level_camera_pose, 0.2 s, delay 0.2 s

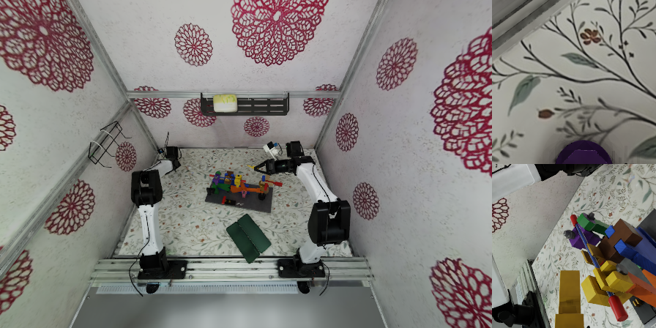R 52 614 479, -93 33 13, 35 77 53, 14. L -502 858 690, -53 71 47, 69 3 72, 53. Camera 887, 0 77 64, 100 0 0
R513653370407533513535577553014 L375715422447571547569503572053

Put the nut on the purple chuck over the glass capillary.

R513653370407533513535577553000 L375715424450571550571500571053
